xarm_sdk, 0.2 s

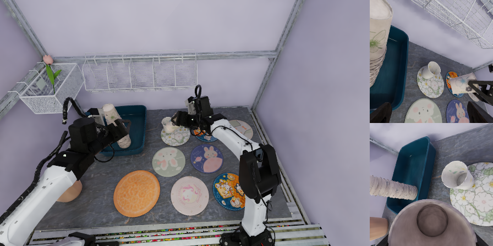R 483 -53 203, 51 65 -56, 23 -73 -64, 69. L 394 182 286, 85 -34 -40, -4 -80 60, 84. Camera -63 -49 818, 65 -4 -76, -6 -100 0
right.set_servo_cartesian([483.4, -52.8, 203.3, -131.3, -31.7, -13.4])
right.set_gripper_position(636)
left.set_servo_cartesian([394.5, 182.1, 286.1, 123.4, -44.0, 43.7])
left.set_gripper_position(774)

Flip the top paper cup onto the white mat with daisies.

right.set_servo_cartesian([499.2, -72.4, 161.5, -161.0, -35.4, 7.6])
right.set_gripper_position(582)
left.set_servo_cartesian([407.4, 224.5, 296.4, 155.7, -57.3, 16.8])
